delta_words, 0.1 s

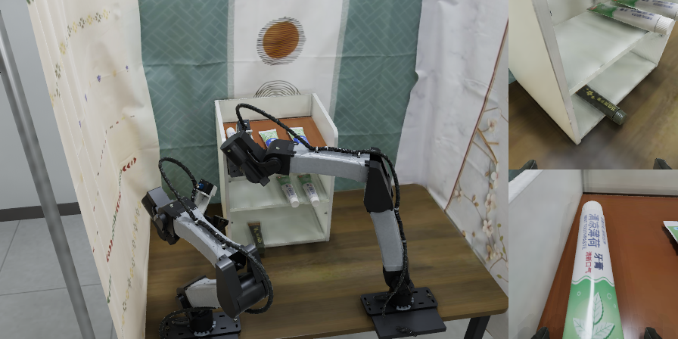R -42 729 1169, -21 34 91, 97 -1 23, 61. L -116 844 1044, 55 41 73, 80 0 -60, 70. Camera 1061, -1 55 83, 100 1 0

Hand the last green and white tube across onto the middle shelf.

R left 1 down 7 away 1 ccw 1 tipright 1 close 40 L close 1
